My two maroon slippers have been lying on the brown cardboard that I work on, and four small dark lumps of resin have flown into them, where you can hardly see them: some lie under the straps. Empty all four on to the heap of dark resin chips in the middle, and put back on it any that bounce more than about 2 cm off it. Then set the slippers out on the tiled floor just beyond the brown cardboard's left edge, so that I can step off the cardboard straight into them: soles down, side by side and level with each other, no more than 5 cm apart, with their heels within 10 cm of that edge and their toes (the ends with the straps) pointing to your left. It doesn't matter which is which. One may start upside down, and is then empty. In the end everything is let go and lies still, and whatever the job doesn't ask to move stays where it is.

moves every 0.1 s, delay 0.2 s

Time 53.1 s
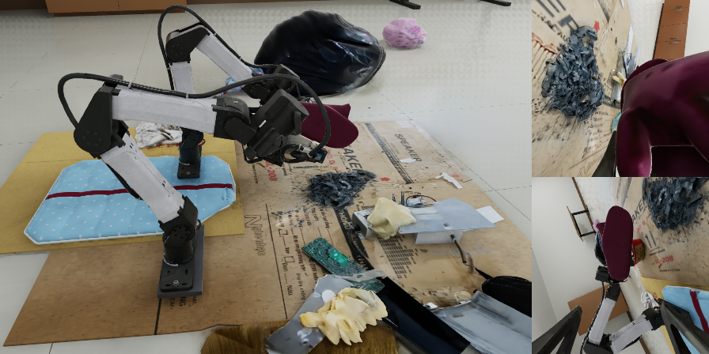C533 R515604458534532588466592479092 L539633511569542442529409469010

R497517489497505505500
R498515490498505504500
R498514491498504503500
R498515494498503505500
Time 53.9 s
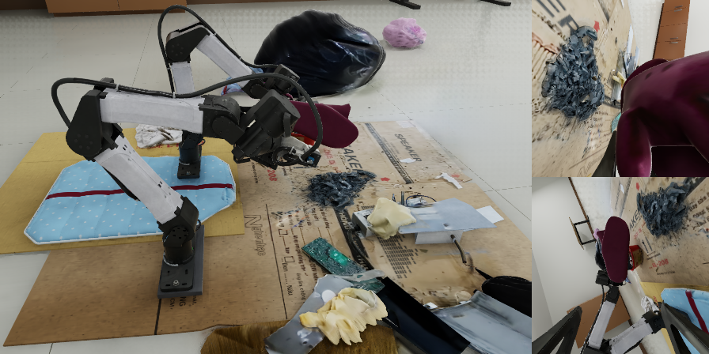C533 R514604454539535585464591480092 L539633511569542442529409469010

R500515498499501504500
R500513498499501504500
R500509499
R501506499
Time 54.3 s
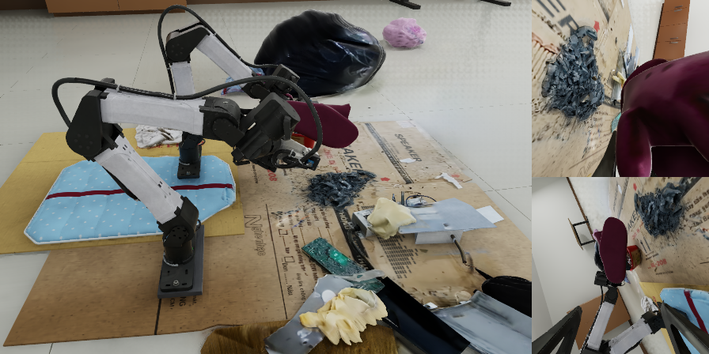C533 R514606454539536585462590479092 L539633511569542442529409469010

R501504500
R500503500
hold
hold
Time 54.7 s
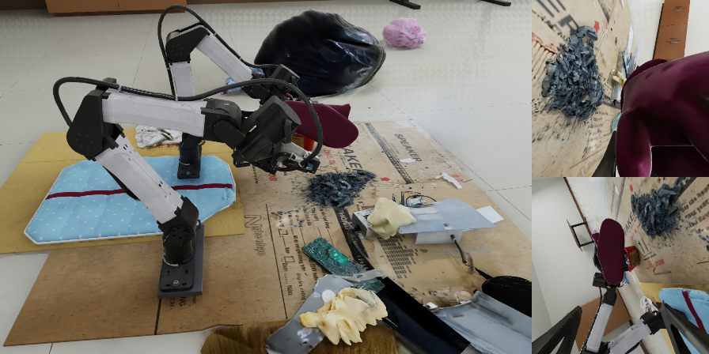C533 R514607454539537584461589479092 L539633511569542442529409469010

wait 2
L504499515505496502491
L508498529509492503491
L513494536513490501491
L518486542516490498490
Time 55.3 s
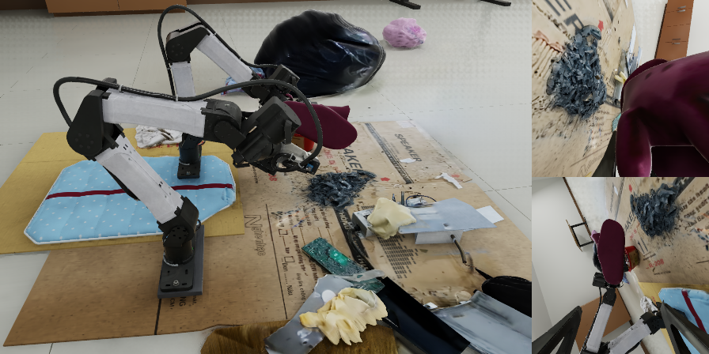C533 R514607454539537584460589479092 L538636514568547444536412470010

L517487545518489499491
L516489544518489499491
L515490545518489499491
L513491547518489500491
